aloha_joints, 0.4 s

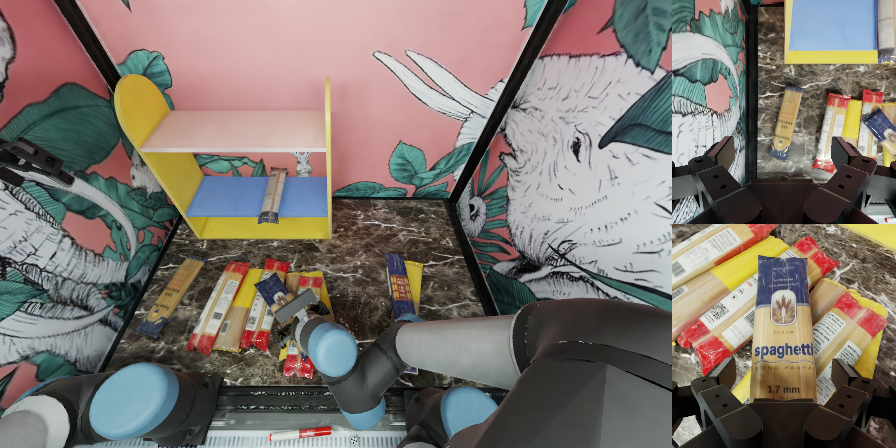R joints -138 -86 155 -195 -90 0, 204 56 104, 43 39 -81, 67 -74 0, 85. L joints -170 -119 97 -83 -92 6, 290 485 486, 26 1 -97, 6 -100 0, 85. Camera -27 -59 798, 63 3 -77, 6 -100 1
[-2.974, -2.085, 1.701, -1.446, -1.602, 0.105, 1.00, -2.405, -1.493, 2.708, -3.411, -1.573, 0.001, 1.00]

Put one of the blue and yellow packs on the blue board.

[-2.974, -2.085, 1.701, -1.446, -1.602, 0.105, 1.00, -2.403, -1.379, 2.680, -3.490, -1.576, 0.002, 1.00]
